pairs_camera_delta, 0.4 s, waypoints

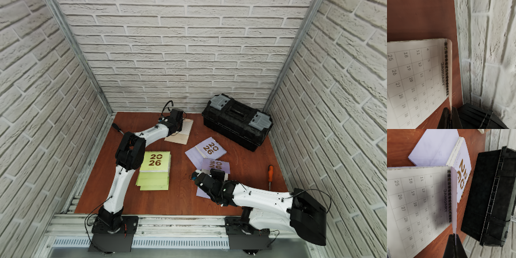R 113 214 819, 10 -28 95, 11 -95 -29, 2. L -94 -57 1062, 9 -24 97, 13 -96 -25, 2. Camera 876, 1 -63 -77

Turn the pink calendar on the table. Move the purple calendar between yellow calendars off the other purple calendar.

R: position x=-8 y=+24 z=+4 rotation rx=-2.4 ry=-3.0 rz=-2.1 grip=-2 | L: position x=-15 y=+0 z=+1 rotation rx=-0.7 ry=-2.4 rz=-2.0 grip=-2
